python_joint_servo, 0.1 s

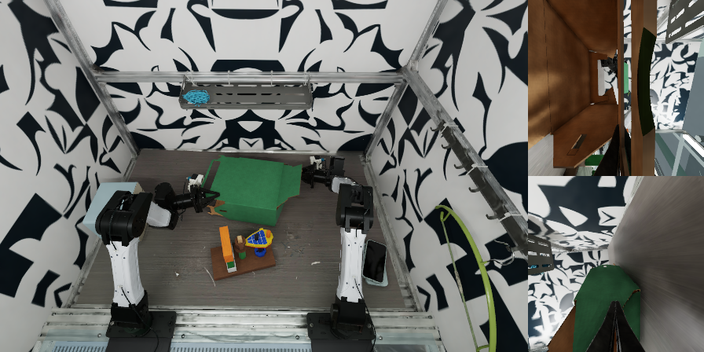R joints -6 149 106 6 -71 56, 580 -205 63, 35 91 -20, -11 -17 -98, 0. L joints -5 126 52 74 72 -90, 412 113 126, 23 -97 0, 1 0 100, 2. Camera -114 -63 914, 62 0 -78, 1 -100 1
right.servo_j([-0.106, 2.605, 1.843, 0.102, -1.240, 0.971])
right.gripper.move(0.000)
left.servo_j([-0.080, 2.200, 0.913, 1.293, 1.263, -1.575])
left.gripper.move(0.002)

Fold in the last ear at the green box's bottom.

right.servo_j([-0.113, 2.593, 1.858, 0.090, -1.266, 0.959])
left.servo_j([-0.084, 2.202, 0.918, 1.286, 1.281, -1.581])
left.gripper.move(0.000)
